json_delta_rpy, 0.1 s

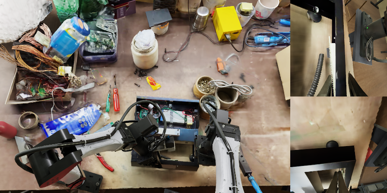R 192 -196 88, -17 13 -98, -97 -21 14, 0. L 136 -64 58, -28 -70 -66, -83 -17 53, 26. Camera 19 -42 1019, 35 10 -93, 27 -96 0

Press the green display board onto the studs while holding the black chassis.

{"right": {"position": {"x": 0.0, "y": -0.1, "z": -2.8}, "rotation": {"roll": 0.4, "pitch": 0.2, "yaw": 0.1}}, "left": {"grip": 0.26}}
